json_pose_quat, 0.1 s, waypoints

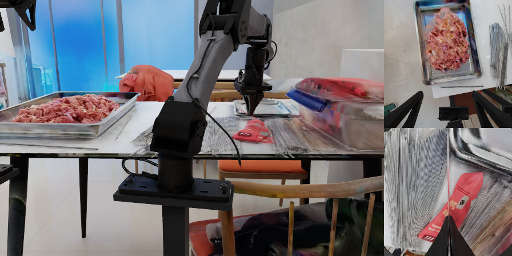R 471 -361 53, 9 5 -99, 40 -92 -1, 2. L 278 268 305, 47 -2 -88, -2 -100 1, 92. Camera -524 -353 262, 95 17 -26, 18 -98 0
{"right": {"position": [0.471, -0.361, 0.053], "rotation": [0.015, -0.977, -0.205, -0.048], "gripper": 0.002}, "left": {"position": [0.278, 0.268, 0.305], "rotation": [0.009, 0.970, -0.010, 0.244], "gripper": 0.092}}

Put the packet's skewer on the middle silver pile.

{"right": {"position": [0.396, -0.292, 0.043], "rotation": [0.006, -0.997, -0.061, -0.048], "gripper": 0.000}}
